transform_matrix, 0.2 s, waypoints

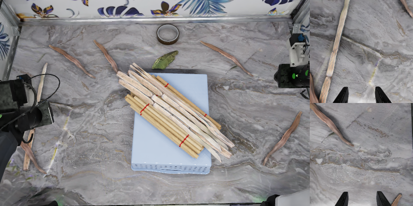R 400 -383 154, 47 0 -88, 0 -100 0, 37. L 310 354 116, 49 8 -87, 21 -98 3, 36. Camera 11 12 838, 41 0 -91, -1 -100 -1
right matrix: 0.881 -0.002 0.474 0.400 -0.002 -1.000 -0.001 -0.383 0.474 0.000 -0.881 0.154; gripper: 0.037
left matrix: 0.846 0.209 0.490 0.310 0.196 -0.977 0.079 0.354 0.495 0.029 -0.868 0.116; gripper: 0.036

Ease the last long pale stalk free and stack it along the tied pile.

right matrix: 0.881 -0.002 0.473 0.400 -0.002 -1.000 -0.001 -0.383 0.473 0.000 -0.881 0.154
left matrix: 0.814 0.095 0.574 0.327 0.097 -0.995 0.028 0.379 0.573 0.032 -0.819 0.108; gripper: 0.037
